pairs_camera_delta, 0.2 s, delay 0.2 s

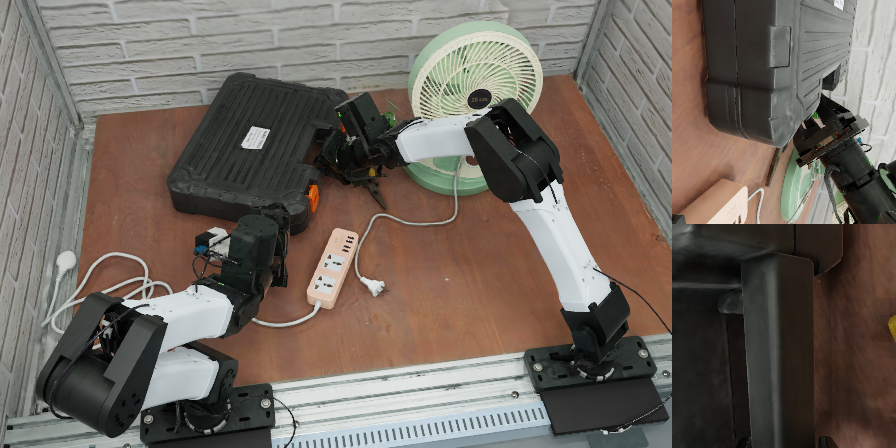R -24 -117 1334, -55 10 83, 69 61 39, 26. L -99 14 1128, 16 -42 89, 7 -90 -44, 89. Camera 993, 0 -64 -77

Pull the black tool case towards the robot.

R: position x=-7 y=+30 z=-11 rotation rx=-2.0 ry=-2.2 rz=-4.5 grip=-26 | L: position x=+0 y=+0 z=+0 rotation rx=-0.1 ry=+0.0 rz=+0.1
